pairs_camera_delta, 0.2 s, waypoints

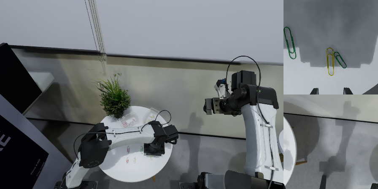R 340 67 629, 1 26 97, 100 1 -1, 92. L 59 313 734, -2 65 76, 100 5 -2, 28. Camera 806, 1 -70 -72

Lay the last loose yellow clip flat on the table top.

R: position x=+0 y=+0 z=+0 | L: position x=+8 y=+3 z=-4 rotation rx=+0.1 ry=+0.0 rz=-1.0 grip=+1
